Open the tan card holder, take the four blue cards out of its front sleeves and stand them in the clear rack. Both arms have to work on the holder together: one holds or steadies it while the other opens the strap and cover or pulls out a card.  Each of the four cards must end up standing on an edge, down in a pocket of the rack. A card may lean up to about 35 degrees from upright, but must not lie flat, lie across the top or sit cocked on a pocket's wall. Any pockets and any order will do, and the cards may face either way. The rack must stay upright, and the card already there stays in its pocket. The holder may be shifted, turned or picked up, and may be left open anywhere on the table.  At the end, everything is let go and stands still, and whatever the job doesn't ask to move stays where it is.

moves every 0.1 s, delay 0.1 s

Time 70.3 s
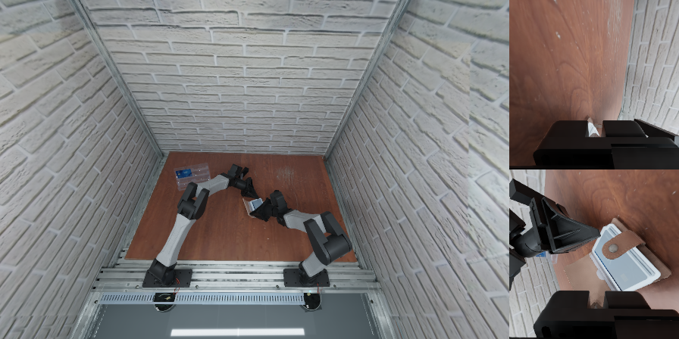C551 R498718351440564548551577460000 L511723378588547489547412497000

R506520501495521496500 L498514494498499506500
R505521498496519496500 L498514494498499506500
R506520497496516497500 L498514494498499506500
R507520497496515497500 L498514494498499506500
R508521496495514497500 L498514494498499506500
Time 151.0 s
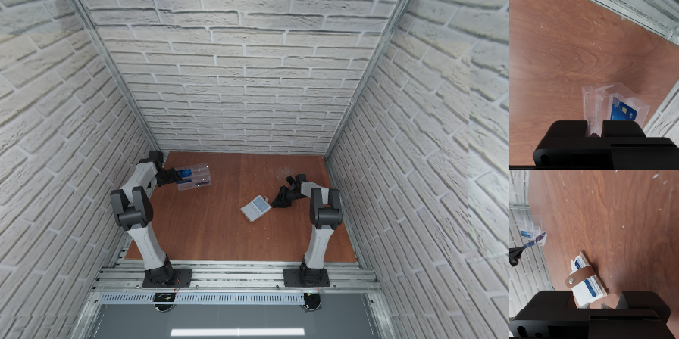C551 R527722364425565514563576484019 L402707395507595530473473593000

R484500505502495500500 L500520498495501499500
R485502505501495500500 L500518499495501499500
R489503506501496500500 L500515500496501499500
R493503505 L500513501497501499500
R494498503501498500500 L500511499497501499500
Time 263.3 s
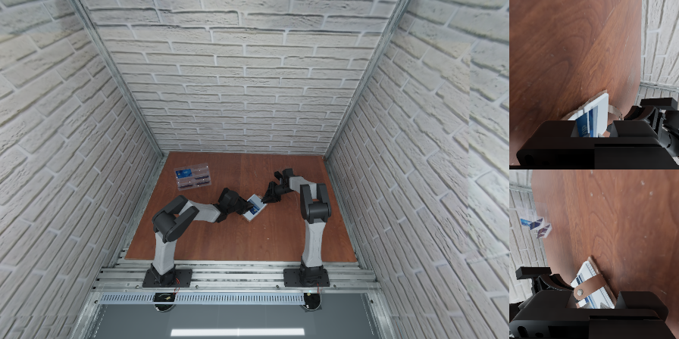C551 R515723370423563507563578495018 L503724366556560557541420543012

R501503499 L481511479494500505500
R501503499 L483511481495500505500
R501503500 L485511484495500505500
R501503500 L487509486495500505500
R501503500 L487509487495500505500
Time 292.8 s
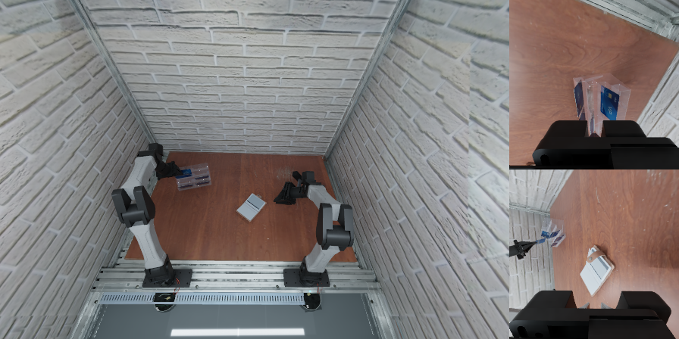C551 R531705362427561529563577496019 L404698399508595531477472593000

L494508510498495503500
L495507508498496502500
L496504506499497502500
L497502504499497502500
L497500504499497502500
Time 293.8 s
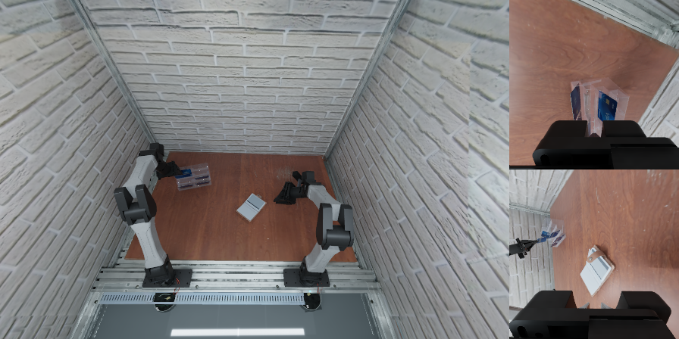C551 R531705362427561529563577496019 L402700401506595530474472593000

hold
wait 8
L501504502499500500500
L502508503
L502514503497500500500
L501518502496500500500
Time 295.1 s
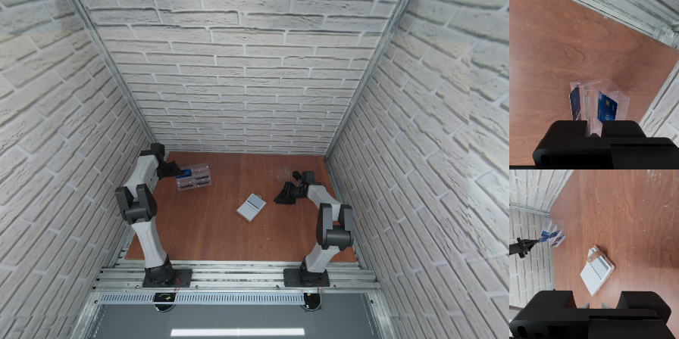C551 R531705362427561529563577496019 L402702402505596529474474593000

L499518502496500500500
L498516501496500500500
L498510501
L498508500
L499508499498499500500
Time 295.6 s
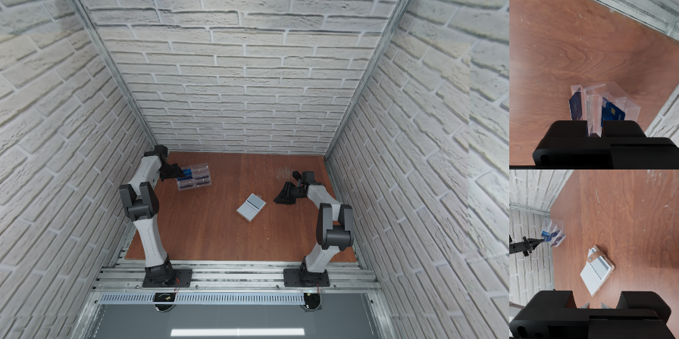C551 R531705362427561529563577496019 L403708403506597525474477594000

L498509499
L499512499497500500500
L498514500497500500500
L498512500
L498507500
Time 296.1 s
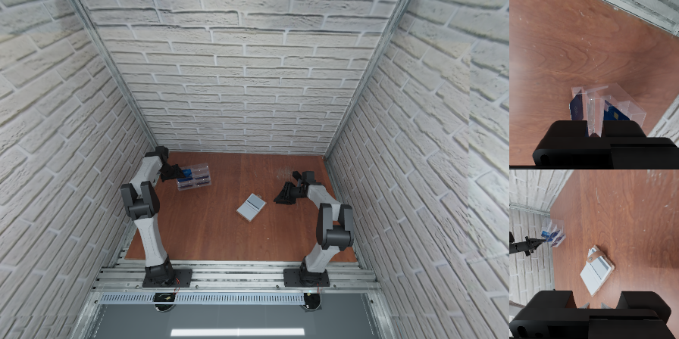C551 R531705362427561529563577496019 L403711403507597522474480595000

L498502500
hold
hold
L499500500500500500514
L499500500500500500514
L499500500500500500510
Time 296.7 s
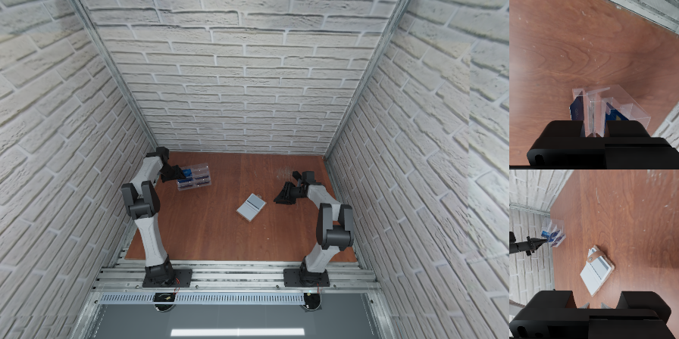C551 R531705362427561529563577496019 L403712402507597522474481595017

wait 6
L499492498501499500500
L498484497503499501500
L498477495504499501500
L498470493505499501500
L499459482505499501500
L500450471505499501500
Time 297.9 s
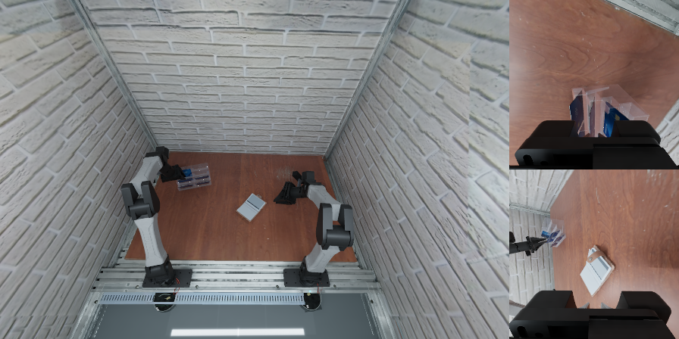C551 R531705362427561529563577496019 L403709402506597524474479594014

L502452459503500500500
L503460454
L502472457
L504483460
L505489464
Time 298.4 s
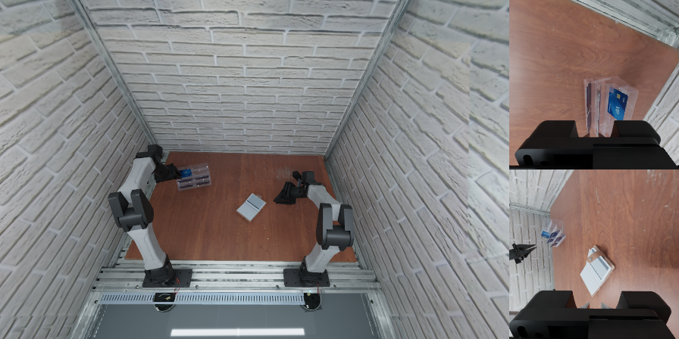C551 R531705362427561529563577496019 L404695391505596528474474593014

L506491466
L505489471
L504488475
L504489478
L504491479
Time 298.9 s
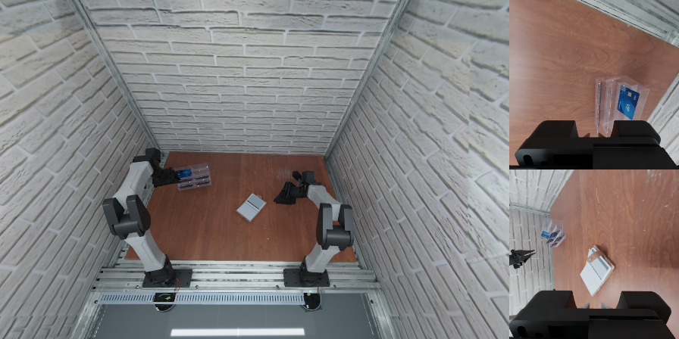C551 R531705362427561529563577496019 L405694384505596527474476593014

L504492480
L504492480
L504492480
L504492482
L503493485
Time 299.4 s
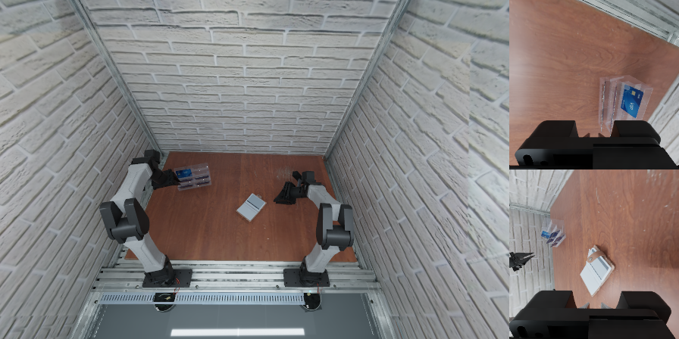C551 R531705362427561529563577496019 L406693381505596526474476593014

L503494487
L503495488
L503495488
L503495488
L502495490
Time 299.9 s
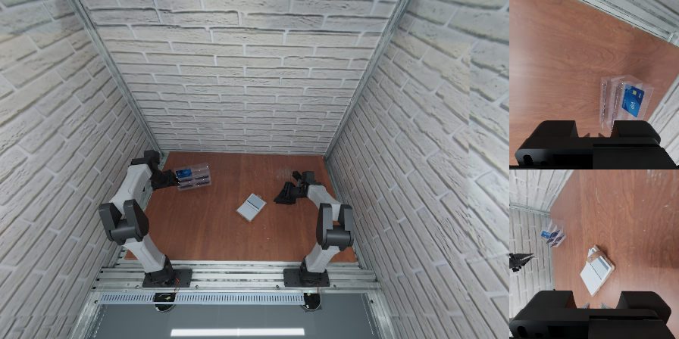C551 R531705362427561529563577496019 L406692379505596526474476593014

L502496493
L501499496
L501501498
L500502499
hold
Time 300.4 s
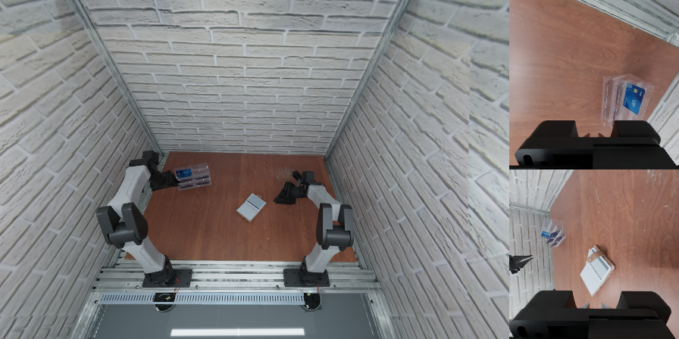C551 R531705362427561529563577496019 L407691377505596527474475593014

hold
hold
hold
hold
hold
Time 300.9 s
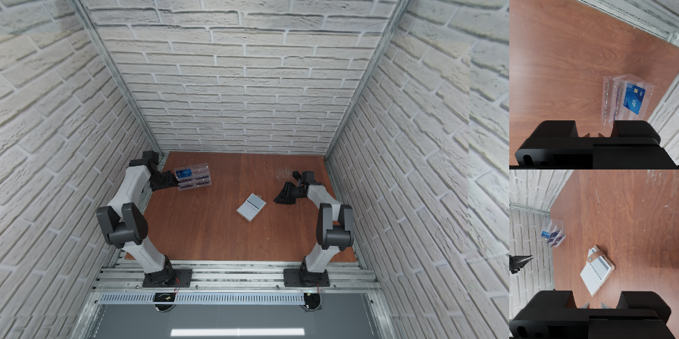C551 R531705362427561529563577496019 L407691377505596527474475593014

hold
hold
hold
hold
hold
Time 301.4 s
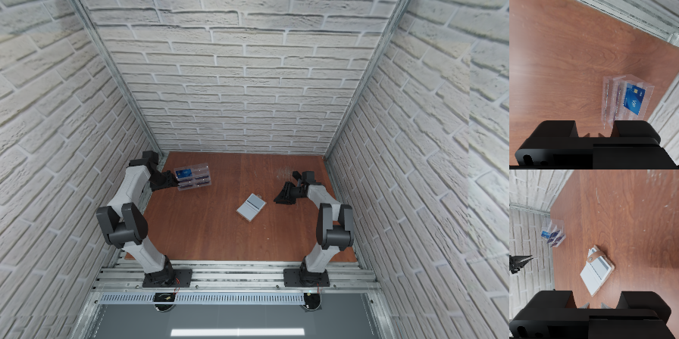C551 R531705362427561529563577496019 L406691377505596527474475593014

hold
hold
hold
hold
hold
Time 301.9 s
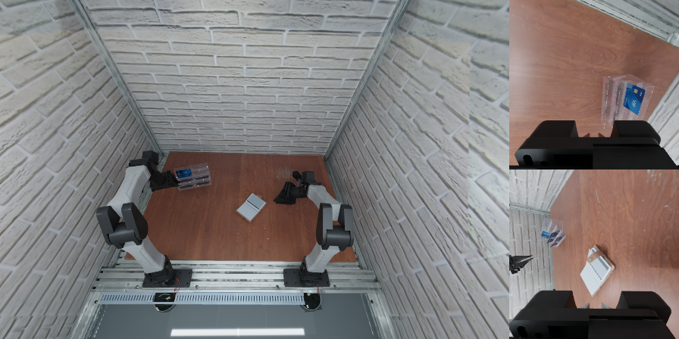C551 R531705362427561529563577496019 L406691377505596527474475593014

done
